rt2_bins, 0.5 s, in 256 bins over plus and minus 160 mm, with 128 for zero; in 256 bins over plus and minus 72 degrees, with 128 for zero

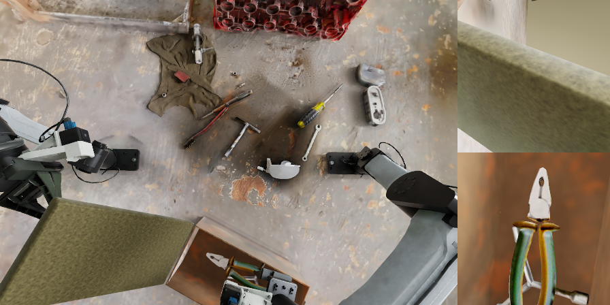R -306 -55 189, -1 41 -91, 94 -29 -14, 71. L -130 265 376, -72 -69 -6, -4 -4 100, 0. Camera -82 -3 715, 16 2 -99, 2 -100 -2

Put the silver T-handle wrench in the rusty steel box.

0 238 144 113 123 121 168 94 128 128 128 128 128 128 255
